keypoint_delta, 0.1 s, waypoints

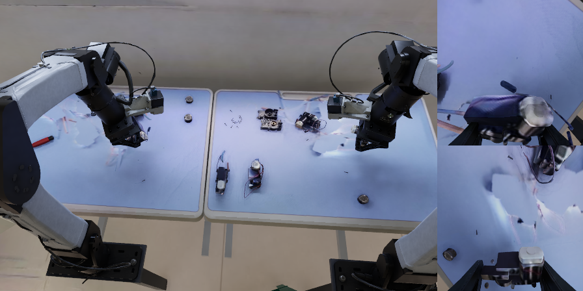R 317 652 369, -12 99 -2, 35 6 93, 61. L -238 646 385, 20 98 -3, 40 -11 -91, 57. Camera 727, -4 88 48, 100 4 0

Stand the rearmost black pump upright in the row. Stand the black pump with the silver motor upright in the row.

R473509469452486515438488506 L518515464543480506563485500
